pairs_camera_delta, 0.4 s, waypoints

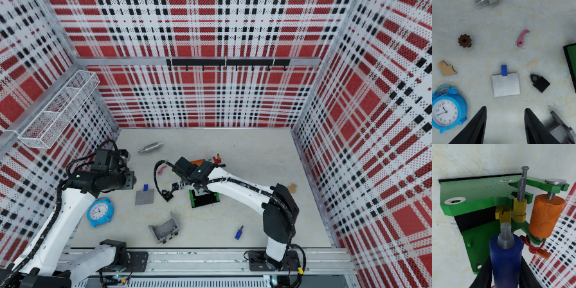R -57 158 806, 0 17 99, -22 -96 17, 28. L -354 146 761, 0 17 99, 100 0 0, 43. Camera 879, 0 -65 -76

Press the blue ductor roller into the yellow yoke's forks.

R: position x=-1 y=-1 z=+4 rotation rx=+0.2 ry=-0.1 rz=+0.8 grip=-28 | L: position x=+0 y=+0 z=+0 grip=-1
